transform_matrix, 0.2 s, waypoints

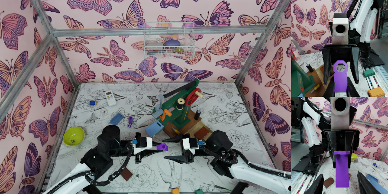R 145 0 263, -4 100 7, 98 3 22, 54. L 142 28 282, 4 -99 -10, -97 -2 -23, 18. Camera -108 70 880, 64 1 -77, 0 -100 -2
right matrix: -0.214 0.976 -0.043 0.145 -0.075 0.028 0.997 0.000 0.974 0.217 0.067 0.263; gripper: 0.054
left matrix: -0.224 -0.974 0.040 0.142 -0.104 -0.017 -0.994 0.028 0.969 -0.226 -0.097 0.282; gripper: 0.018

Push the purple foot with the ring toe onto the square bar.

right matrix: -0.214 0.976 -0.042 0.146 -0.074 0.026 0.997 0.000 0.974 0.217 0.067 0.263
left matrix: -0.224 -0.974 0.040 0.142 -0.104 -0.017 -0.994 0.028 0.969 -0.227 -0.097 0.282; gripper: 0.003
